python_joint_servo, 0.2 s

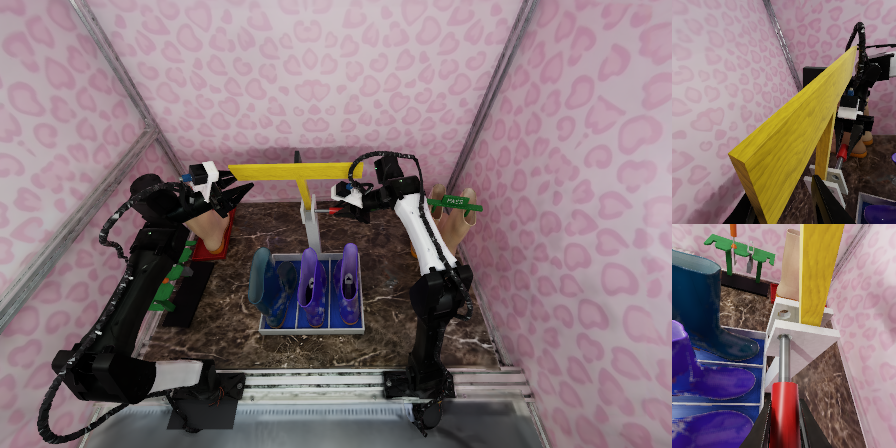R joints 13 110 120 -65 -52 -68, 405 -80 316, 16 85 -50, 96 -2 27, 21. L joints -4 77 81 6 55 15, 361 140 478, 51 -86 9, -77 -50 -39, 35. Camera -112 -82 889, 63 1 -78, -1 -100 -2
right.servo_j([0.229, 1.919, 2.095, -1.139, -0.907, -1.184])
right.gripper.move(0.021)
left.servo_j([-0.064, 1.343, 1.416, 0.100, 0.960, 0.268])
left.gripper.move(0.035)

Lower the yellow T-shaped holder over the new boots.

right.gripper.move(0.000)
left.servo_j([-0.076, 1.048, 1.121, 0.071, 0.949, 0.779])
left.gripper.move(0.029)
